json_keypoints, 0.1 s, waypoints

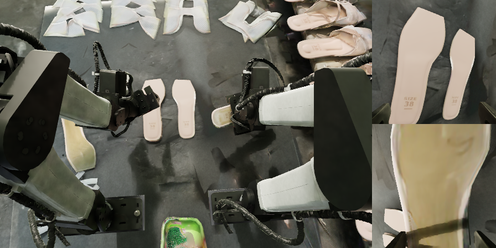R 268 -203 135, 33 -5 -94, -93 -19 -32, 71. L 319 91 125, 45 -33 -83, 23 -86 46, 93. Camera 46 -8 749, 30 -5 -95, -6 -100 3
{"right": {"points": [228.2, -197.3, 248.4, 310.4, -194.1, 149.9, 225.6, -211.5, 120.9]}, "left": {"points": [265.2, 130.3, 224.4, 332.3, 42.5, 150.9, 306.6, 139.8, 98.7]}}

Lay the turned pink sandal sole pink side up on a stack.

{"right": {"points": [227.2, -178.3, 282.1, 315.0, -129.6, 205.8, 249.7, -137.5, 165.0]}, "left": {"points": [257.0, 150.3, 246.3, 321.8, 41.3, 206.4, 274.7, 103.6, 123.2]}}
